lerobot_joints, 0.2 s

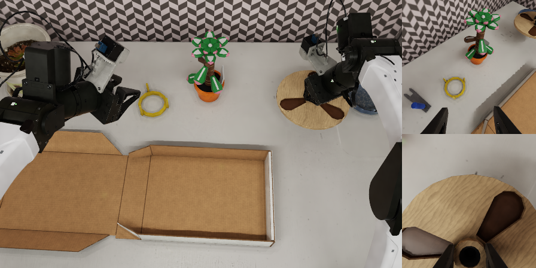R joints 1 122 111 -60 -10 -24, 489 -266 118, 30 18 -94, 45 -89 -3, 34. L joints -11 89 75 -26 25 19, 424 153 229, 60 -54 -59, -67 -75 1, 52. Camera -1 -5 851, 46 1 -89, 1 -100 0
{"right_j1.pos": 0.9, "right_j2.pos": 122.0, "right_j3.pos": 110.8, "right_j4.pos": -60.0, "right_j5.pos": -10.2, "right_j6.pos": -23.7, "right_grip.pos": 37, "left_j1.pos": -10.6, "left_j2.pos": 89.2, "left_j3.pos": 75.1, "left_j4.pos": -25.7, "left_j5.pos": 24.6, "left_j6.pos": 19.0, "left_grip.pos": 56}

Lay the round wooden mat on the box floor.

{"right_j1.pos": 4.1, "right_j2.pos": 110.6, "right_j3.pos": 99.2, "right_j4.pos": -55.7, "right_j5.pos": -9.4, "right_j6.pos": -21.6, "right_grip.pos": 21, "left_j1.pos": -10.6, "left_j2.pos": 89.2, "left_j3.pos": 75.1, "left_j4.pos": -25.7, "left_j5.pos": 24.6, "left_j6.pos": 19.0, "left_grip.pos": 56}
